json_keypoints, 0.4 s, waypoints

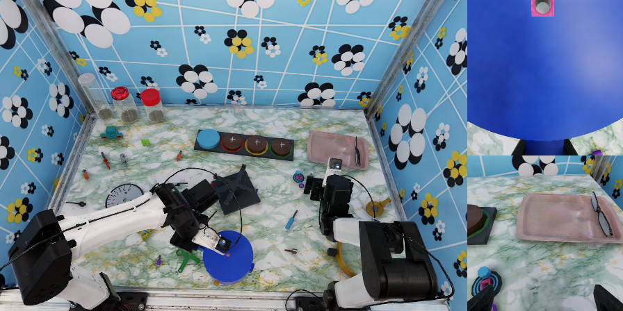R 379 -330 67, 87 -18 -47, -17 -98 5, 92. L 158 69 77, -7 -18 -98, -92 40 0, 26. Camera -93 -31 884, 56 1 -83, 2 -100 1
{"right": {"points": [275.2, -308.7, 123.5, 388.8, -274.4, 64.5, 369.4, -385.0, 70.0]}, "left": {"points": [166.8, 90.5, 194.7, 137.1, 78.7, 76.8, 179.2, 60.2, 77.0]}}

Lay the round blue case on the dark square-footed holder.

{"right": {"points": [280.0, -301.0, 131.0, 392.1, -262.9, 78.6, 382.4, -359.6, 77.7]}, "left": {"points": [174.5, 87.8, 193.9, 169.0, 22.1, 93.1, 188.9, 23.2, 93.3]}}
